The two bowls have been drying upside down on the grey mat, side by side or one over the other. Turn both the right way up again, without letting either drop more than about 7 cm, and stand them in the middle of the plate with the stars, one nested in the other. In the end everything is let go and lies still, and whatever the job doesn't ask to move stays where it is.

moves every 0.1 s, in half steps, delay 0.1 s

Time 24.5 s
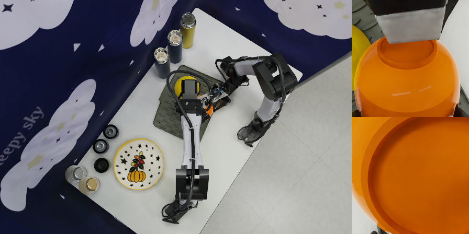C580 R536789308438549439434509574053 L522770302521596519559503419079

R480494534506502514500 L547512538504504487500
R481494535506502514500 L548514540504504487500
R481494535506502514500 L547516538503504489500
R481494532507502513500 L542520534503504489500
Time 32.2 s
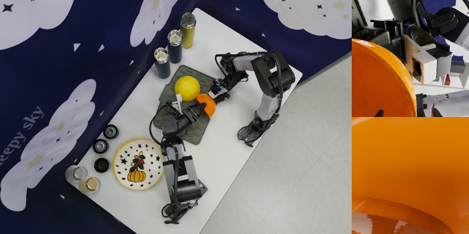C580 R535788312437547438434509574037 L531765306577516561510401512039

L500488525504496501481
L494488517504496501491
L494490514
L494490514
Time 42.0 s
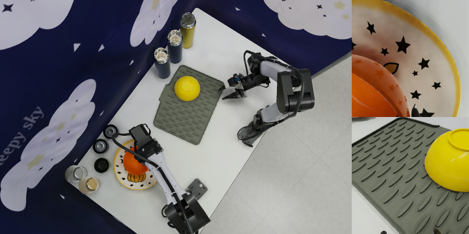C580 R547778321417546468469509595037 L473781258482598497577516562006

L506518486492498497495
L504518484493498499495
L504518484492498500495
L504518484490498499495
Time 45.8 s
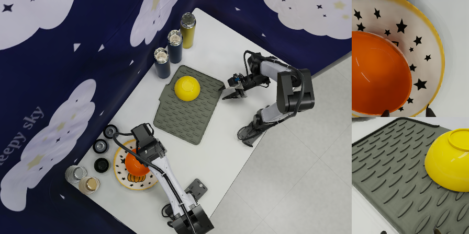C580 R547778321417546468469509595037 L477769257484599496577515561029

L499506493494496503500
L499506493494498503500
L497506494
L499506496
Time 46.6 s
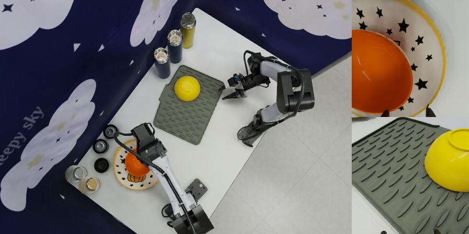C580 R547778320417546468469509595037 L477769257482598495576517562051

R489494523507492496500 L528502537521526487532
R486496528507490493500 L534500545527536487515
R487500527506488489500 L538500547528542486507
R489504525504488487500 L542506545527544487500
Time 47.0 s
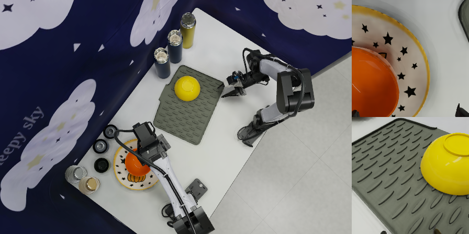C580 R545777324419548467466507594037 L479768264486598512585506553083

R487504524504488487500 L542510545527546487500
R486504525503488489500 L542508545528546486500
R483502525504488490500 L538510547527546485500
R483502525504488490500 L535512547527546485500
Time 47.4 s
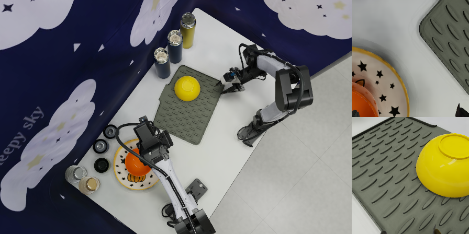C580 R543777326422551464462506592037 L482768271492596527592497538083

R483502525504488493500 L535516547527546485500
R482502527504490493500 L537520545527546485500
R482504527504490493500 L535522544527546485500
R480502525506488492500 L535522544527546485500
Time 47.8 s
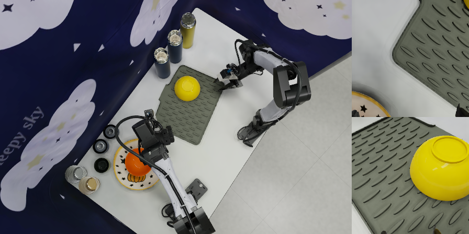C580 R541776330425553462458505591037 L484768282503589545598489515083

R479504527506488492500 L535520544527546485500
R479504527506488492500 L537520543527546485500
R479506524504490493500 L538518544530546485500
R479506524504490493500 L537516545531546486500
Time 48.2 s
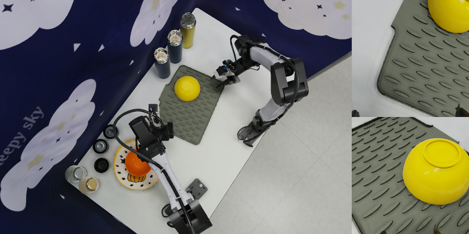C580 R538775333427556460454504589037 L486768291516581557599485493083

R479506524504490493500 L535512547533546487500
R477506525506490492500 L534506548535546487500
R477508525506488492500 L535504550535546487500
R477508525506488492500 L538502550535548487500
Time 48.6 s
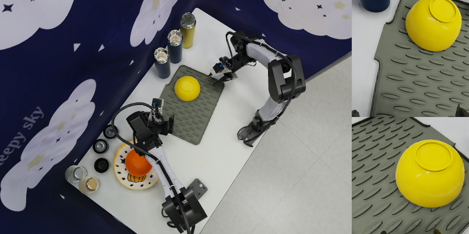C580 R535775336430558458451503587037 L489770298529572563595484474083

R477510525506488492500 L538500552537548489500
R476510524506488492500 L539494554541548490500
R476510524507488493500 L538496552541548490500
R476510524507488493500 L541498550540548489500
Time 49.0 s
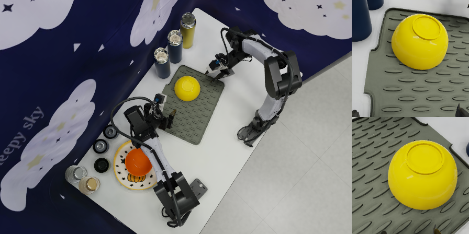C580 R532775339433560456447503585037 L491773307544560566588486454083

R474512523506488494500 L541500547541548487500
R474512523506488494500 L539500545541548487500
R473514524507492496500 L539504543542548489500
R472514525507494496500 L538504538542544489500
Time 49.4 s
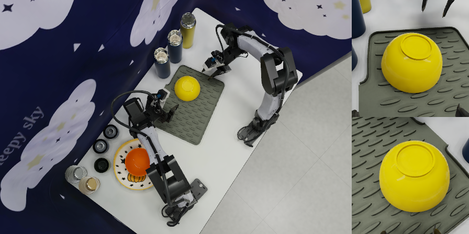C580 R529776341436562455444503583037 L495776316562546563574491434083

R476512521506496497500 L534500526535534490500
R480512520504496499500 L531500517525524492500
R484512515 L527500513518518493500
R483512514 L525506511513514493500
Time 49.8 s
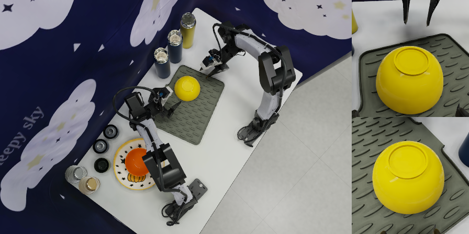C580 R528776343436562455444503583037 L498777319569539561568497426083

R483510514 L521510510509510492500
R483510514 L518510507507508493500
R487506507503498500500 L511508503503506494500
R492502503499500501500 L507506499499502496500
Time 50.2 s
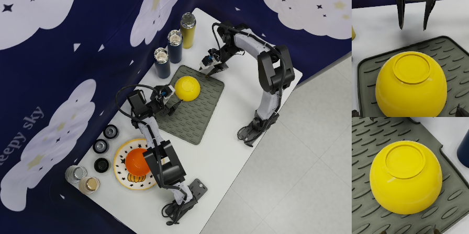C580 R527776343436562455444502583037 L499778321570538561566500425083

R493498499496500504500 L501506499499500499500
R493498499 L503506497
R493500499 L503504497
R494502500 L504502496
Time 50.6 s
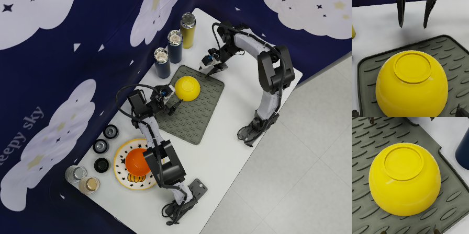C580 R527776343435561455444502583037 L499779322569539561566500425083

R496504499 L506502497
R496504499 L506502497
R496504499 L506502497
R497504500 L506502497
R497504500 L506502497
R497504500 L506502497
R496504499 L506500497
R496504499 L504502496
R497504500 L504502496
R497504500 L504502496
R499518493496500499500 L507518493497502497500
R501530484494500497500 L510534487496502496500
R499546482494500497500 L511554489494502497500
R496552484 L514574489492502494500
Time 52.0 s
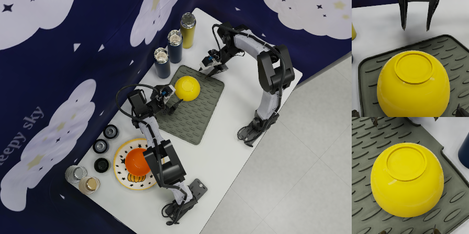C580 R527779342434560455445503583037 L500782322569538561566501425083

R492554486494498497500 L516578490490500496500
R492552483492498497500 L516570490490500496500
R490546482493498499500 L513558490492498497500
R492532486494498500500 L507542490492498497500
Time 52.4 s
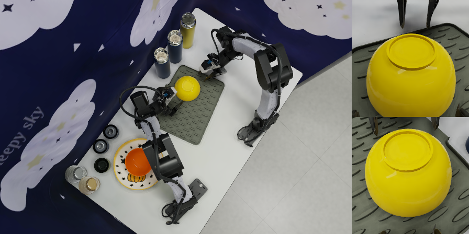C580 R527785341434560455445503584037 L501789323570538561566501424083

R492526486494498500500 L506540489490498499500
R492526489 L506538492490498499500
R490528487 L507540493492498500500
R490522493 L506528494494498500500
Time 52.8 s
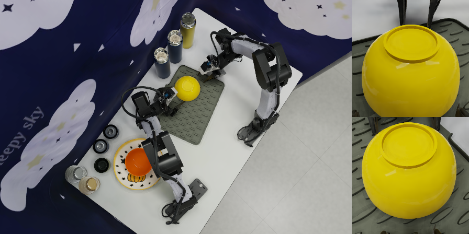C580 R526787340434560455445503584037 L502792323570538561566500425083

R489514497497498497500 L504518496496498499500
R489510503501498499500 L503510497497500497500
R487506507 L504508496
R490506507 L504508496
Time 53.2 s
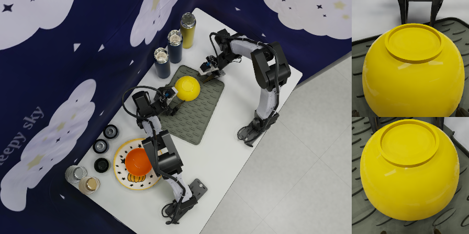C580 R526788340434560454445504584037 L502792324569538561566501425083

R490506507 L503508494
R490506507 L501508496
R490506507 L501508496
R489506508 L501508496
R489506508 L501508496
R489506508 L501508496
R490506507 L501508496
R490506507 L500506497
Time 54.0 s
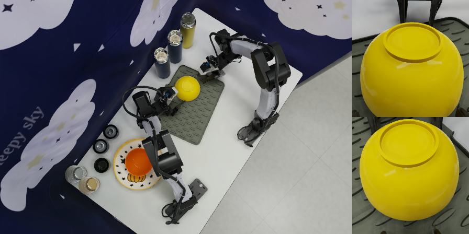C580 R526788340434560454445504584037 L502793323570538561566500425083

R491506506
R491506506
R491506506
R491506506
R491506506
R496506504
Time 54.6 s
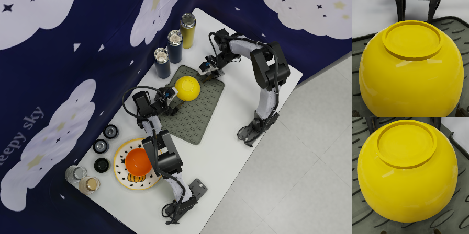C580 R525788341434560454445504583037 L502793323570538561566499425083

R499504501
R500502503
R500502503
R500502503
R500502503
R500502503
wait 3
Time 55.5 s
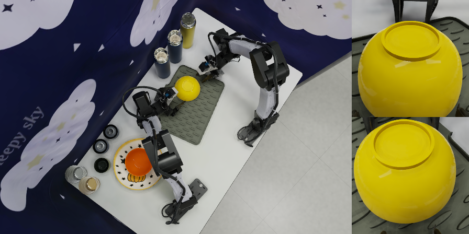C580 R525788341435560454444503583037 L502793323570538560566499425083

hold
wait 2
R487498499501498499492 L506504506500498500500
R476496498503498497492 L511506511500496500500
R473496487503496497500 L518506507500494500500
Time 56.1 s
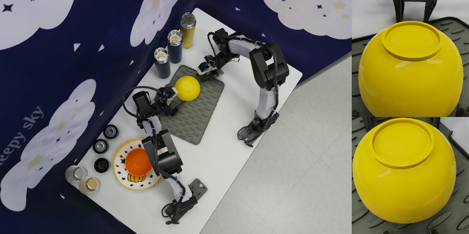C580 R523788341436561454443502582029 L502793325570536562566501425083

R479500479 L525506497496492499500
R483500472499498496500 L526508489493492499491
R482498462 L526506483490492501491
R487498459496496499500 L528506489492494503495
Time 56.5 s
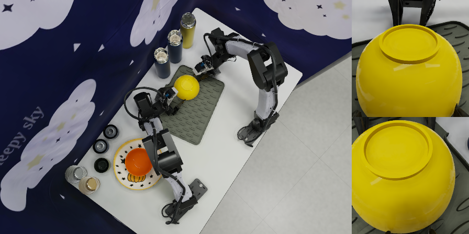C580 R521789342437564456444501583029 L503793324569534564568500427075

R490496459494496500500 L530506493493496504500
R490496459493494501500 L531504494493498504500
R490496459493494501500 L534502497493500504500
R490496459493494501500 L535502499493500504500
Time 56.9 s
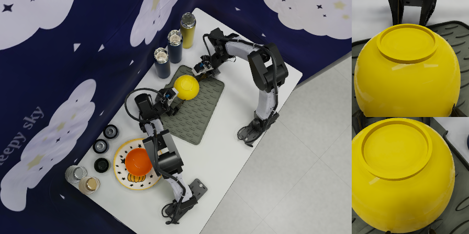C580 R521789342437565457444501583029 L503793324568535565569500428075

R490496459493494501500 L535502499493500504500
R492496460492494503500 L537500500493500504500
R492494460492494503500 L540496503493500504500
R490492462492494503500 L541490504491500506500
R492490463492494503500 L544486507491500506500
R490488465492494503500 L545478512491500508500
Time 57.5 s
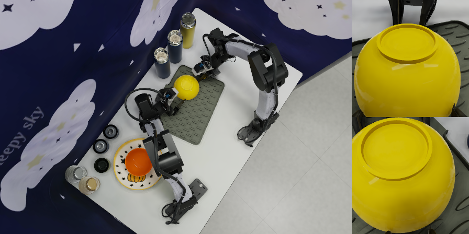C580 R521789342438566458444501583029 L503793324567536565570500428075

R490486467491494506500 L547476513493502507500
R490488470491494506500 L548468517494502508500
R490488470490494507500 L549464519496504507500
R490488473490494507500 L551458523496504507500
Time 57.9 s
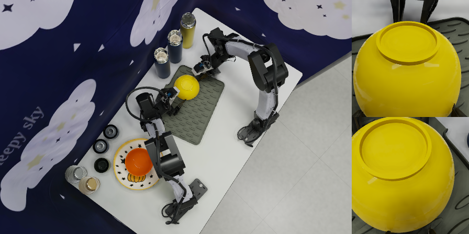C580 R521789342438567458444501583029 L503793324564542564571498430075

R492490475489494508500 L555456524499506507500
R493490479487494510500 L558452524496508513500
R493490482486496511500 L559446523493510518500
R493490484487496513500 L562442523494510523500
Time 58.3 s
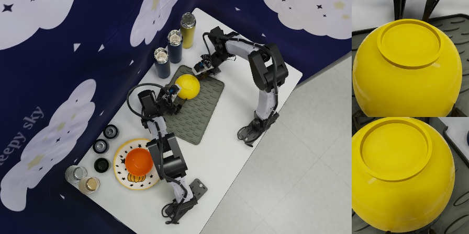C580 R522789343439567457443501582029 L504792324560552560573493432075

R493490487487496513500 L564440524498514524500
R493488493487496513500 L565436529498516524500
R492488497489496514500 L565432534498518527500
R492488500490498516500 L568430540501518527500
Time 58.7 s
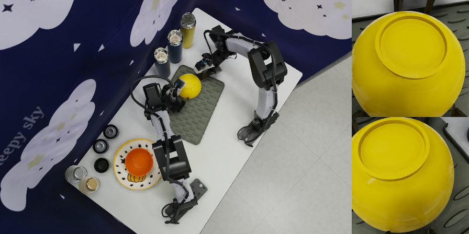C580 R523789344440566455443504582029 L506791325552569550575492434075

R490488501491498517500 L568428543503520525500
R492488500491498517500 L571426543501520524500
R494486500491498517500 L573428543498520521500
R497484500491498517500 L576440543496520521500
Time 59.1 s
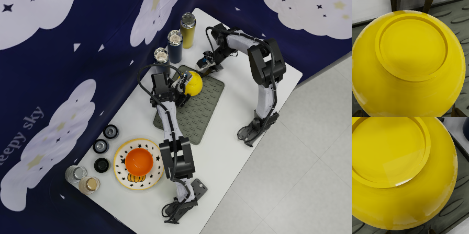C580 R525790347439565454443504582029 L509782329538584539574498433075

R497484500491498517500 L578452539490518521500
R497482500491498517505 L572462536491516517500
R496484501493500516505 L569470533493514513500
R493482499494500517500 L559484523497512506500
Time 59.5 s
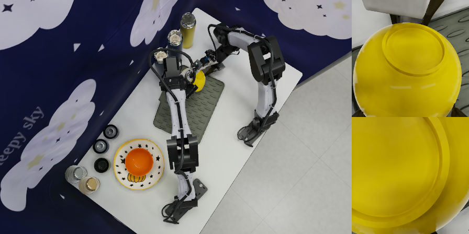C580 R527790348439564453441504581033 L513775334529590532571502430075

R493482499494502514505 L554492520500510500500
R494482500494502514505 L548498514499508496500
R496482499493504513500 L547500513497506494500
R496482499493504513500 L544502510497506494500
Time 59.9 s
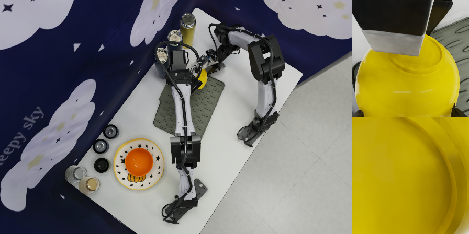C580 R528791348439563452441503580038 L516772337528591531569504428075

R497484500493504513500 L545502512499504496500
R497484500493504513500 L545502512500504494500
R499484501494504511500 L545502512499504496500
R499484501494504511500 L544504510497504494500
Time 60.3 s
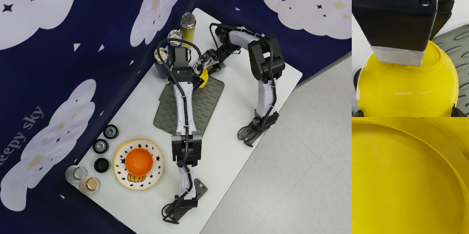C580 R528791349438562452441503581038 L518771338528591532569504428075

R497484500494502511500 L538508507497504494500
R494484500496502510500 L534510503497504494500
R494484500496504510500 L533512502497504494500
R494484500496504510500 L531514500497502494500
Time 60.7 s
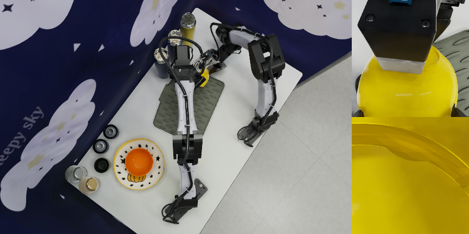C580 R529791349438562451440503580038 L519770339528591532569504427075

R494484500496504510500 L531514500497502494500
R494484500496504510500 L530514499497504494500
R494484500496504510500 L530514499497504494500
R494484500496504510500 L531514500497504494500
R493484499494504508500 L531514500497504494500
R493484499494504508500 L530514499497504494500
R493486499496504507500 L530514499497504494500
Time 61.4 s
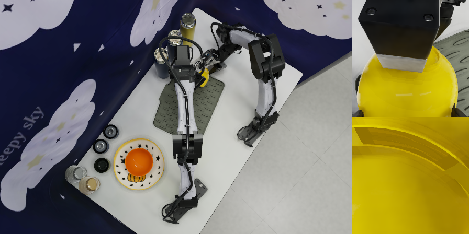C580 R529790349437561452441503581038 L519770339528591532569504428075

R493488499497502506500 L530514499497504494500
R493488499497502506500 L531514500497504494500
R493488499497502506500 L531514500497504494500
R493488499497502506500 L530514499497504494500
R493488499497502506500 L530514499497504494500
R493490499497502506500 L530514499497504494500
R493490499497502506500 L530514499497504494500
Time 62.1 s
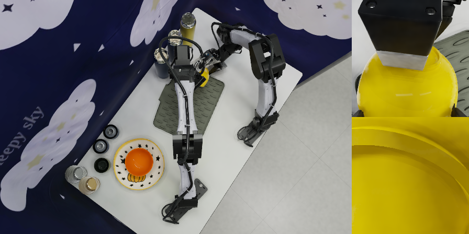C580 R529790349437560452441503581038 L519770339528591532569504428075

R493490499 L530514499497504494500
R493490499 L530514499497504494500
R493490499 L530514499497504494500
R493490499 L528514497496504496500
R493492499 L528514497496504496500
R493492499 L527514499497504494500
R493492499 L528512500499506496500
R493492499 L528514497497506497500
R493492499 L528514497497506497500
R496492499499500504507 L534514503497506494500
R500492497499500504507 L538514507497506494500
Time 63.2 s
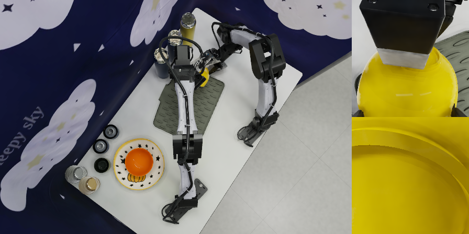C580 R529790349436560452442503581042 L519770340528591532570504428075

R503494497500500503507 L544516513497506494500
R506496494 L545520514497504494500
R507498493499500501506 L544520513496504496500
R509498492497500500505 L541522510494502494500
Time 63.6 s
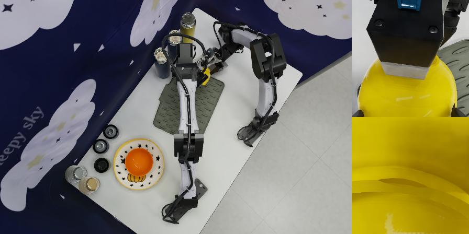C580 R530789350434559452442502582052 L523768343529589534569506427075

R509498489 L537524506493502496500
R506498489 L533524502492502497500
R501498487 L531524503492502497500
R500498486 L533522504493502496500
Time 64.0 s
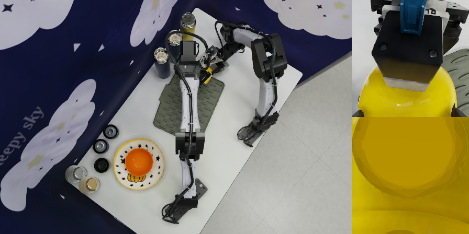C580 R531789350435559453443503582053 L525768344529589534569505427075

R499498487 L530522502493502496500
R497498486 L523524497492502497500
R499498487 L520524494492502497500
R499498487 L518524493493502499500
